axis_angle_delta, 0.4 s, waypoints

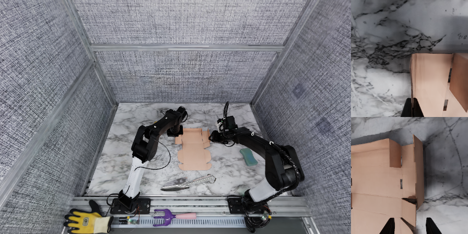R 359 -165 75, 38 36 -85, 1 -92 -39, 35. L 408 75 35, 12 1 -99, 4 -100 0, 2. Camera -124 72 881, 64 0 -77, 0 -100 0

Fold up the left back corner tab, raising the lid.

right position: -2.4 -0.5 0.2; rotation: 0.72 0.59 0.37 9.2; gripper: 4.0
left rotation: 0.31 0.71 -0.64 0.3; gripper: 0.0
